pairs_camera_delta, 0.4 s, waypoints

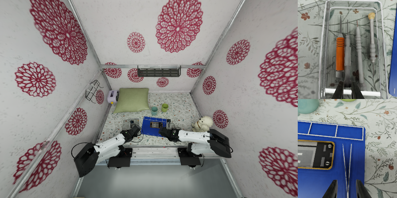R 180 296 832, 3 -2 100, 100 2 -3, 28. L -160 328 845, -5 14 99, 100 -2 5, 14. Camera 887, 1 -66 -75

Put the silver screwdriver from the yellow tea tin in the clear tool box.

R: position x=+0 y=+0 z=+0 rotation rx=+0.1 ry=+0.0 rz=+0.1 grip=+1 | L: position x=+1 y=+0 z=+0 rotation rx=-0.1 ry=+0.3 rz=-0.3 grip=+14
